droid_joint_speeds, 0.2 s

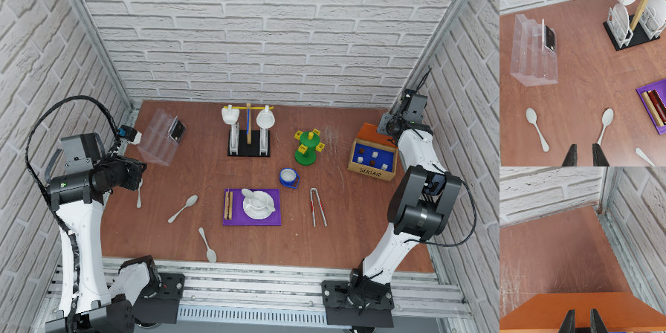R joints -15 107 87 -22 1 2, 512 -449 191, 70 -22 -68, -30 -95 -1, 14. L joints 18 55 69 -63 24 26, 250 312 289, 68 -20 -70, -29 -96 -1, 14. Camera -150 -5 932, 54 3 -84, 4 -100 -1

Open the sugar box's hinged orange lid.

[-0.01, 0.44, 0.59, -0.05, -0.01, -0.01, 0.86, 0.00, 0.00, 0.00, 0.00, 0.00, 0.00, 0.85]
